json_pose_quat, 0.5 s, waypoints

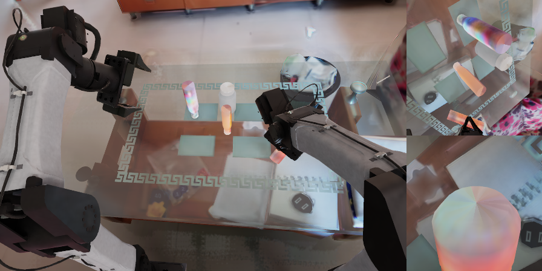R 362 -153 79, 41 -27 -87, -67 -74 -9, 32. L 385 224 285, 45 -40 -79, 77 -28 58, 91. Camera -2 -1 700, 52 13 -84, 8 -99 -11
{"right": {"position": [0.362, -0.153, 0.079], "rotation": [0.051, 0.898, -0.360, 0.247], "gripper": 0.032}, "left": {"position": [0.385, 0.224, 0.285], "rotation": [0.310, 0.794, 0.516, 0.084], "gripper": 0.091}}

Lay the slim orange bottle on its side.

{"right": {"position": [0.368, -0.144, 0.052], "rotation": [-0.024, 0.891, -0.451, 0.048], "gripper": 0.022}, "left": {"rotation": [0.311, 0.791, 0.521, 0.081]}}
